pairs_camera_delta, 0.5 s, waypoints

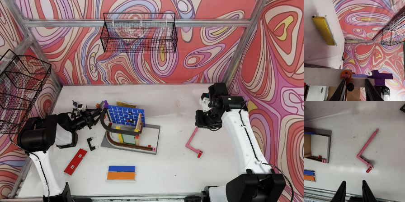R 213 104 759, -19 38 91, 98 12 15, 23. L -278 61 922, 82 -45 36, -5 -68 -73, 28. Camera 872, 0 -64 -77

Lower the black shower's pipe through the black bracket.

R: position x=+40 y=-24 z=+68 rotation rx=+1.9 ry=+11.8 rz=+3.4 grip=+1 | L: position x=-34 y=+25 z=-2 rotation rx=-3.4 ry=-5.0 rz=-5.5 grip=+1
